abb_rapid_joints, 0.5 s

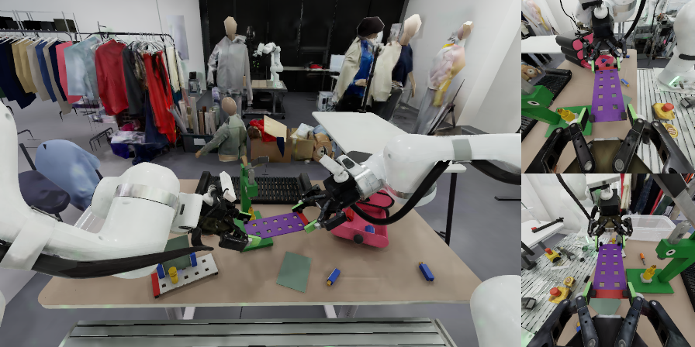R joints 96 -57 -79 -149 10 140 -92, 363 -115 167, -25 85 -47, 96 28 0, 71. L joints -65 -21 18 -153 -117 159 138, 328 9 166, 24 -85 -47, -96 -28 0, 84. Camera -118 11 589, 86 -3 -50, -2 -100 2
T_ROB_R: MoveAbsJ [95.8,-56.8,-79.0,-148.6,9.7,140.2,-91.9], vmax, fine, tool0;
T_ROB_R: g_MoveTo 70.5;
T_ROB_L: MoveAbsJ [-65.2,-21.0,17.9,-153.1,-116.6,158.6,138.3], vmax, fine, tool0;
T_ROB_L: g_MoveTo 83.5;

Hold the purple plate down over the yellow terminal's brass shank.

T_ROB_R: MoveAbsJ [95.8,-56.8,-79.0,-148.6,9.7,140.2,-92.0], vmax, fine, tool0;
T_ROB_R: g_MoveTo 30.1;
T_ROB_L: MoveAbsJ [-65.2,-21.1,17.8,-153.1,-116.6,158.7,137.9], vmax, fine, tool0;
T_ROB_L: g_MoveTo 31.9;
